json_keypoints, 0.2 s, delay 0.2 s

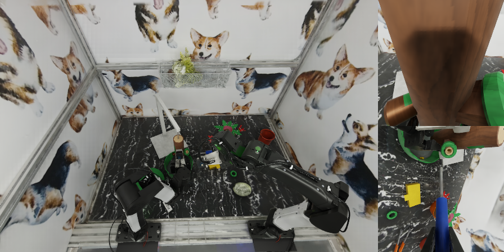R 254 -49 281, 60 26 -76, 70 30 65, 15. L 333 116 132, 99 8 -10, 8 -100 0, 50. Camera -129 70 893, 66 -1 -75, -2 -100 -1
{"right": {"points": [181.4, -80.2, 372.2, 241.3, -54.2, 269.9, 265.7, -43.9, 292.9]}, "left": {"points": [214.3, 105.9, 144.0, 336.1, 80.7, 132.0, 330.4, 150.6, 131.8]}}

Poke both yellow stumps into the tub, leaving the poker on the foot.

{"right": {"points": [188.2, -60.0, 361.9, 256.0, -27.2, 268.0, 269.8, -22.2, 281.9]}, "left": {"points": [212.9, 101.3, 142.2, 335.3, 86.4, 132.6, 328.1, 145.3, 132.8]}}
